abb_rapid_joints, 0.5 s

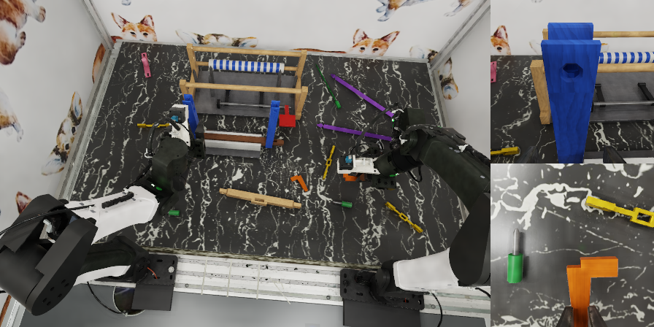R joints 3 92 57 -53 -17 -92, 272 -258 61, 3 30 -95, 100 3 4, 11. L joints -28 77 19 42 -24 -9, 354 202 144, 97 -3 -25, -3 -100 2, 49. Camera -33 35 801, 40 3 -92, 8 -100 1
T_ROB_R: MoveAbsJ [3.0,91.6,57.0,-53.3,-17.2,-92.0], vmax, fine, tool0;
T_ROB_R: g_MoveTo 11.3;
T_ROB_L: MoveAbsJ [-28.5,76.9,19.2,42.4,-23.6,-8.6], vmax, fine, tool0;
T_ROB_L: g_MoveTo 48.5;

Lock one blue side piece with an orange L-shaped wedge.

T_ROB_R: MoveAbsJ [10.5,98.4,70.0,-60.5,-29.6,-96.4], vmax, fine, tool0;
T_ROB_R: g_MoveTo 0.0;
T_ROB_L: MoveAbsJ [-31.3,68.1,17.0,31.0,-24.3,-12.3], vmax, fine, tool0;
T_ROB_L: g_MoveTo 26.2;
